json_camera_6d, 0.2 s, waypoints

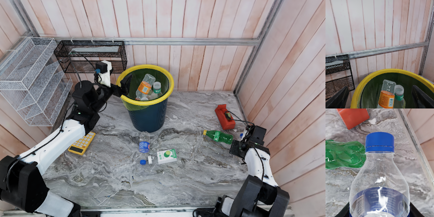R 375 204 859, 18 21 96, 92 30 -24, 56. L -176 -144 733, 46 -76 47, 89 36 -28, 90. Camera 874, 1 -64 -77
{"right": {"position": [0.375, 0.204, 0.859], "rotation": [0.335, -0.932, 0.141, 0.924, 0.296, -0.241], "gripper": 0.056}, "left": {"position": [-0.176, -0.144, 0.733], "rotation": [-0.044, -0.545, -0.838, 0.888, 0.363, -0.283], "gripper": 0.090}}

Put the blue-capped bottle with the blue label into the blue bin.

{"right": {"position": [0.349, 0.171, 0.832], "rotation": [0.278, -0.959, 0.063, 0.949, 0.264, -0.171], "gripper": 0.030}, "left": {"position": [-0.162, -0.115, 0.723], "rotation": [0.021, -0.630, -0.777, 0.862, 0.405, -0.305], "gripper": 0.091}}
